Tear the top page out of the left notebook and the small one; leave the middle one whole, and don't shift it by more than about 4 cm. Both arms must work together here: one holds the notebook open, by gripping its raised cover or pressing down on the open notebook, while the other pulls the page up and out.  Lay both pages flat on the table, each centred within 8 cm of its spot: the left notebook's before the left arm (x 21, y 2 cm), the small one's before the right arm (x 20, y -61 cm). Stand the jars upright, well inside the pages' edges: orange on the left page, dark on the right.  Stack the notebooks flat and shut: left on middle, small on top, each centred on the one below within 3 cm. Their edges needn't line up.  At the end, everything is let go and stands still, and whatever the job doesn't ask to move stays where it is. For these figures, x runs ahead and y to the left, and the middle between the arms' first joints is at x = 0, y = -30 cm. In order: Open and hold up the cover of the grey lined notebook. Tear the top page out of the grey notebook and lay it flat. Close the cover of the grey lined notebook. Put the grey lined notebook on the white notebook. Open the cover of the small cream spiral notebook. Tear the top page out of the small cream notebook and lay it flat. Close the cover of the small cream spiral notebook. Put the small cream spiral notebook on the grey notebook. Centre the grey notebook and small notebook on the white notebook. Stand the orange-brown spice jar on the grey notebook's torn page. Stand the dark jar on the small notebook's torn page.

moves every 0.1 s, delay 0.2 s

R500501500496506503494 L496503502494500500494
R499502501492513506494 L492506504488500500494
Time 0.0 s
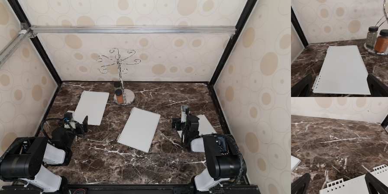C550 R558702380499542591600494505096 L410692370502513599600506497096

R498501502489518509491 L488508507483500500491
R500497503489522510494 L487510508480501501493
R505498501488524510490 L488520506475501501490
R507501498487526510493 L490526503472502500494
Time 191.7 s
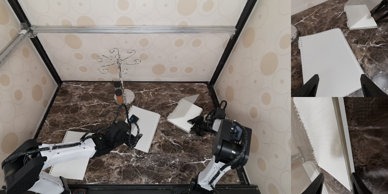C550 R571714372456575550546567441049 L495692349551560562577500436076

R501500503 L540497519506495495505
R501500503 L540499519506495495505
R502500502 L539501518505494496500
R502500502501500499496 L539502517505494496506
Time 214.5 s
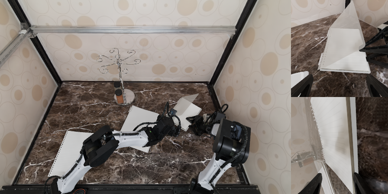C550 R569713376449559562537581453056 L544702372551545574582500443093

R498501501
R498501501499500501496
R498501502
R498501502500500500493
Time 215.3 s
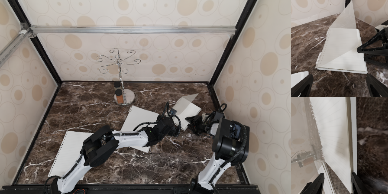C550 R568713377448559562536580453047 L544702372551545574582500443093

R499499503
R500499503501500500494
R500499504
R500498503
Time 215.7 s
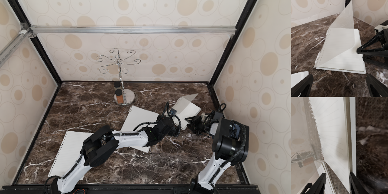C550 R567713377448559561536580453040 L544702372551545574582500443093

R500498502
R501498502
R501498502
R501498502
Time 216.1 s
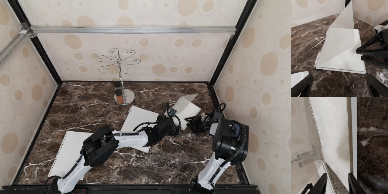C550 R567713378448559562536581453038 L544702372551545574582500443093

hold
hold
hold
hold
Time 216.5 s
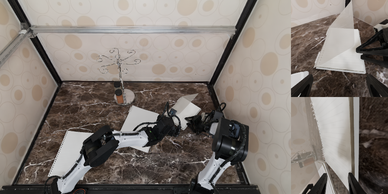C550 R567713378448559562536581454038 L544702372551545574582500443093

R504494495 L495498508500503500500
R507487490 L490497516500506500500
R516484479 L486495524500509500500
R522480471 L482494528501510500500
R517483476 L492493523502509500500
R504490483 L504492517503508498500
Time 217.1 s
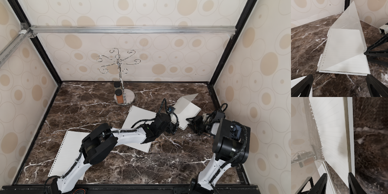C550 R572711375450560562535580452038 L540702379554545571579499439093

R495495489500496501500 L515491512505506497500
R492495493501496501500 L521494512505505496500
R494494494501497501500 L519500513505503497500
R494493495502497501500 L518502515505502497500
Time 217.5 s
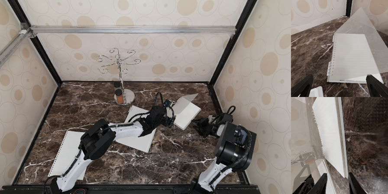C550 R575710372450560562536580451038 L541700386558541570577499436093

R495494496 L513500509504502498500
R497496497 L507497505503502499500
R496499492499503500500 L495487508
R496501487497508499500 L486477515
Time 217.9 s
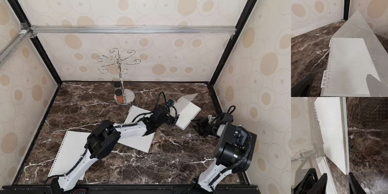C550 R574708371449559562537581454038 L545702388560538570576499435093

R497501484495512499500 L477471523
R501500488495515497500 L471465528
R504502491495516496505 L467462527502500498460
R505504490494517496505 L466460522502501497460
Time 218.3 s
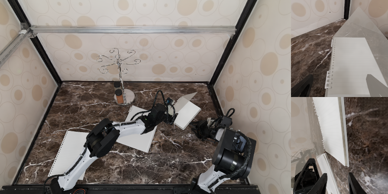C550 R570707365452560563533580450038 L540702394560540569576499435093

R506504490494518496505 L480477504501500492460
R507504490494518496500 L495495488499499488481
R508503495496515497500 L504500484500500489490
R508504494496515497500 L509503486499501489491
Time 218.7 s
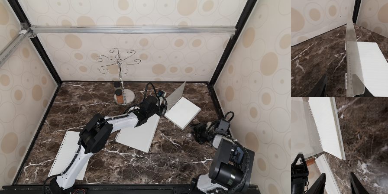C550 R569706360461565566529576442044 L531699400559537572578496437036

R508504493496515497500 L510500492501501488491
R507504494496513497500 L506502496501501490500
R508503495496513497500 L504513497499501493493
R508505495496513497500 L504521496498502495493
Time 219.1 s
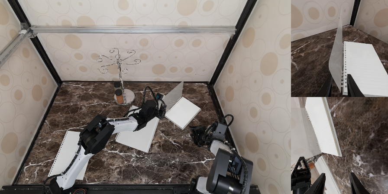C550 R568706357468567567525574438044 L533699397563530572577489437027

R507506493495513498500 L503521496497502496500
R507506494495512498500 L502519496497502496500
R508505496496510498500 L502514496498502497500
R507507494496510498506 L501510496499502498500
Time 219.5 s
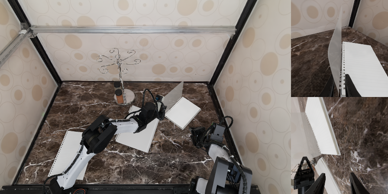C550 R568705356474568568522573435044 L534703397564529571576485437021

R506507492495511498506 L501508496
R505506491495512498500 L500508496
R506505492495512498500 L500509496
R508506494496510498500 L499510496498501500479
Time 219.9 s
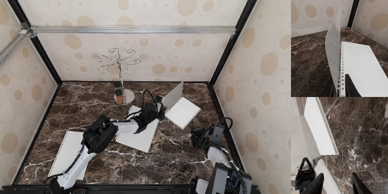C550 R567705354478570568520572433050 L535703397566527570575483436021

R509507496496509499500 L499509497498501500479
R508507498496507499500 L499507498499500500494
R507506499497506499500 L500506498
R507506499498505499500 L500506498
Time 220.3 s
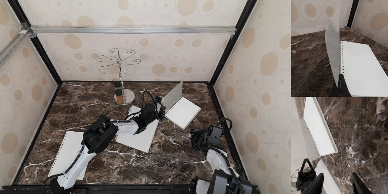C550 R567706353481571568517570431050 L535704397566527570575483436002

R507505500498505498500 L499506499
R506504500498504499500 L499506499
R504503501499503499500 L500505499
R503502501 L500505499
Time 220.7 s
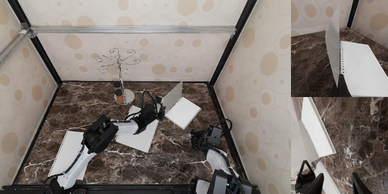C550 R568706352483572567515569429050 L535704397566526570575482436002

R501501501 L499505500
L499505500
L499505500
L500505499
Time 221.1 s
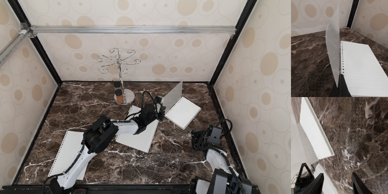C550 R569707352485573567514568428050 L535704397566526570575482436002

L500505499
L500505500
L499505500
L499504500
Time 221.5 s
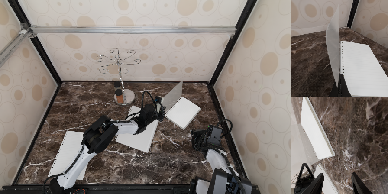C550 R569707352485573567514569429050 L535704397566526570575482436002

L500504500
L499504500
R496500501500508500500 L500504494
R492501502499515500500 L501504489499498502498
R491501503499522500500 L501504485499497502498
R497497505500528499500 L503504480498497502498
R502497506500532499500 L504502476498497502498
R504497505500533499500 L505502473497498503498
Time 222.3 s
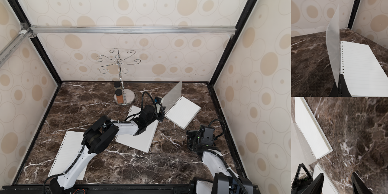C550 R562709352492575566508566425050 L534704396564524573577482438002

R509497504501527499500 L506502475497499503498
R511497506501525499500 L506502476497500504498
R511496509502522499500 L506501477497501503498
R506495511503519499500 L506501476496501504498
